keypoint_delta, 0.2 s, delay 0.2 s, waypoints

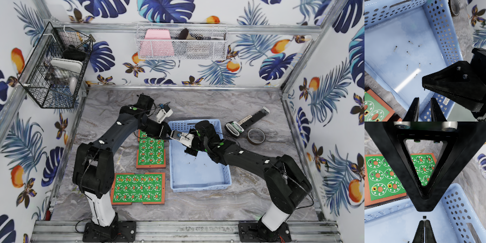R 11 851 458, -66 60 44, 30 -33 90, 2. L -30 826 462, 73 69 -1, 63 -67 -39, 15. Camera 981, 2 84 55, 100 -2 0

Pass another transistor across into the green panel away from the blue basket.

R501501500500497503497500495 L511515498504496500500501507
